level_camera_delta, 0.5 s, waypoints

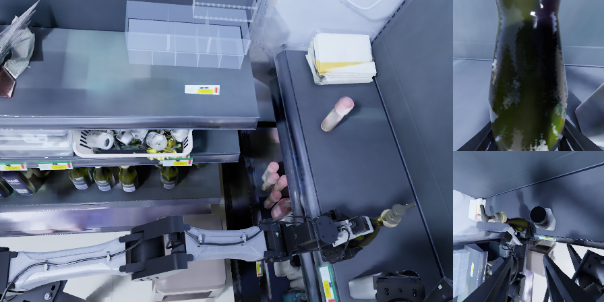R 402 578 56, 44 75 50, 18 47 -86, 49. L 457 768 198, 95 25 18, 19 -2 -98, 66. Camera 828, 16 88 45, 98 -18 0

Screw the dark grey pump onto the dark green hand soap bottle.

R500499500500500500501 L503504498499502496459
